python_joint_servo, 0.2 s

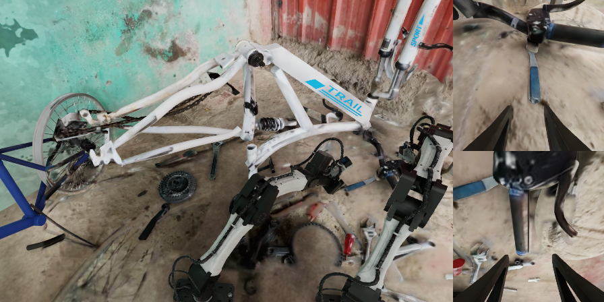R joints -31 133 130 -82 1 -42, 397 -477 124, 6 -6 -100, 18 -98 7, 66. L joints -43 146 116 -8 17 14, 454 -256 53, 35 -72 -60, -90 -43 -1, 48. Camera -249 -10 964, 68 19 -71, 14 -98 -13
right.servo_j([-0.548, 2.323, 2.271, -1.439, 0.018, -0.737])
right.gripper.move(0.066)
left.servo_j([-0.750, 2.551, 2.016, -0.143, 0.292, 0.240])
left.gripper.move(0.048)

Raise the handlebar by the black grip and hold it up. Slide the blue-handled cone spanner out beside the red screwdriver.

right.servo_j([-0.546, 2.344, 2.255, -1.491, 0.007, -0.734])
left.servo_j([-0.757, 2.550, 2.032, -0.114, 0.320, 0.220])
